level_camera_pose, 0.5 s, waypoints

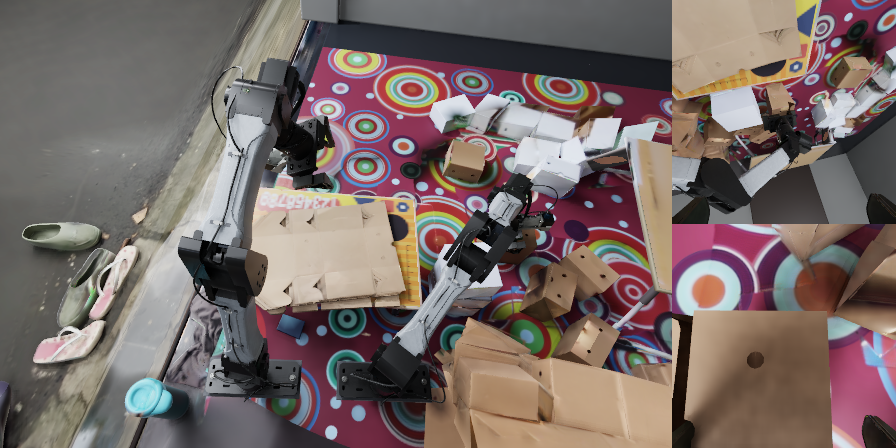R 556 938 526, 55 83 -6, -12 1 -99, 92. L -5 559 481, 57 80 20, 3 -26 97, 92. Camera 1067, 2 85 52, 100 -2 0
R639735381555583494488501401092 L499640370557580520503474597092

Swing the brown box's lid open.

R640734382557582496488503401092 L499640370557580519504474597092
